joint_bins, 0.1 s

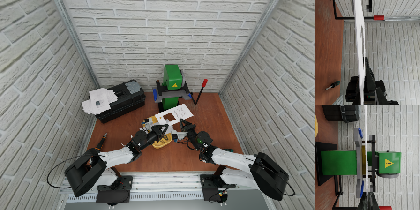R joints 43 68 19 50 17 -89, 303 -93 222, 90 43 -2, 2 0 100, 2. L joints -47 76 23 53 8 -90, 255 4 230, 58 -81 0, 0 0 100, 16. Camera -105 83 900, 62 -3 -79, -2 -100 3

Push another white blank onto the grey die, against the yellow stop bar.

128 128 128 128 128 128 2 128 128 128 128 128 128 44
